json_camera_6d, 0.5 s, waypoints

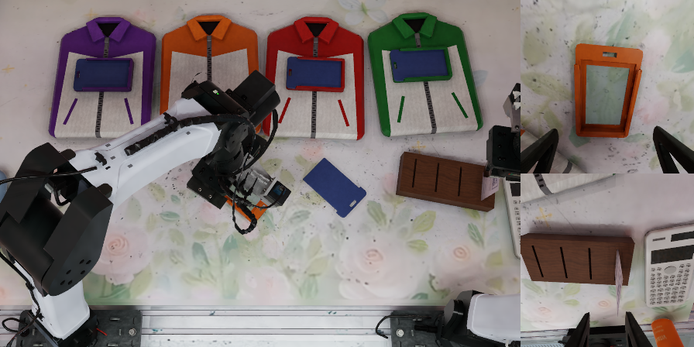R 380 -2 787, -1 34 94, 99 16 -5, 33. L -50 7 861, 5 36 93, -56 78 -27, 89. Camera 872, -1 -30 -95
{"right": {"position": [0.380, -0.002, 0.787], "rotation": [0.171, -0.925, 0.339, 0.985, 0.164, -0.051], "gripper": 0.033}, "left": {"position": [-0.050, 0.007, 0.861], "rotation": [0.826, 0.512, -0.238, -0.562, 0.781, -0.272], "gripper": 0.089}}

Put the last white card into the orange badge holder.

{"right": {"position": [0.387, -0.012, 0.778], "rotation": [0.191, -0.936, 0.295, 0.982, 0.180, -0.064], "gripper": 0.032}, "left": {"position": [-0.063, -0.007, 0.854], "rotation": [0.878, 0.368, -0.307, -0.457, 0.836, -0.305], "gripper": 0.090}}
